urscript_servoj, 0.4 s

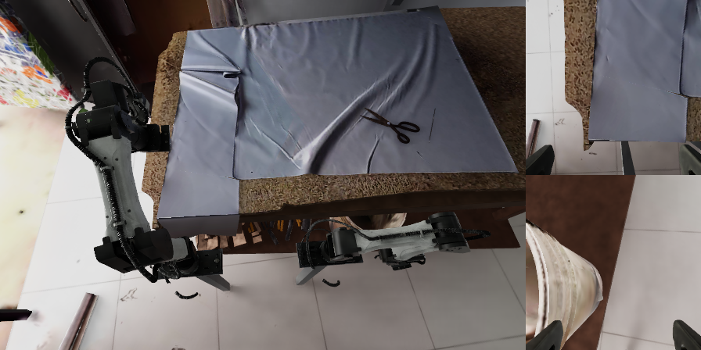R joints -92 159 43 59 -14 -5, 26 -575 403, 22 -54 -81, -97 -16 -16, 83. L joints 13 78 98 -84 5 12, 277 277 937, 46 1 -89, 0 -100 -1, 94. Camera -165 -7 1539, 47 -3 -88, -8 -100 -1
servoj([-1.6117, 2.7695, 0.7546, 1.0238, -0.2432, -0.0803]) # right
rq_move(29) # right
servoj([0.2201, 1.3567, 1.7142, -1.4632, 0.0887, 0.2057]) # left
rq_move(0) # left

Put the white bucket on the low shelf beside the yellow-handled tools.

servoj([-1.7142, 2.6910, 0.7219, 1.0179, -0.2997, -0.1645]) # right
rq_move(28) # right
